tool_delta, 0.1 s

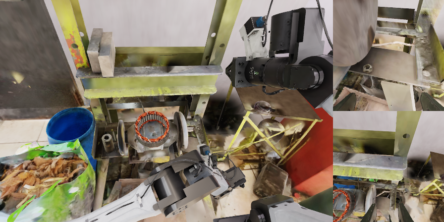R 202 287 407, -17 57 80, 98 0 21, 29. L 171 709 367, -30 37 88, 95 -1 32, 83. Camera 1374, 5 75 66, 100 -7 0

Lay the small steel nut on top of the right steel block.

R500500500500500500501 L496487507503502503501
